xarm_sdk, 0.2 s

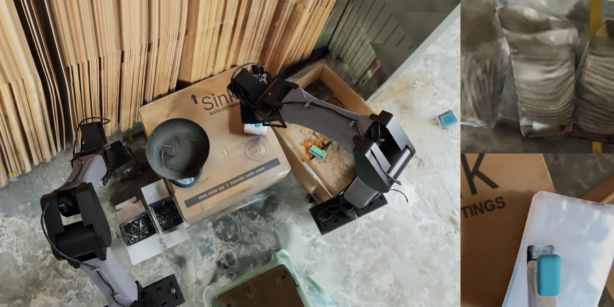R 339 -180 287, 31 -8 -95, -32 -95 -3, 12. L 426 254 142, 27 -1 -96, 17 -98 6, 59. Camera 34 40 1243, 23 -10 -97, -42 -91 0
right.set_servo_cartesian([338.5, -179.8, 287.2, -178.3, -18.2, -19.4])
right.set_gripper_position(112)
left.set_servo_cartesian([426.5, 253.5, 141.7, 176.4, -15.1, 10.9])
left.set_gripper_position(548)

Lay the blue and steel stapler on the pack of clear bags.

right.set_servo_cartesian([342.4, -187.5, 294.9, -180.1, -19.6, -20.8])
right.set_gripper_position(2)
left.set_servo_cartesian([426.6, 253.6, 141.6, 176.4, -15.1, 10.9])
left.set_gripper_position(543)
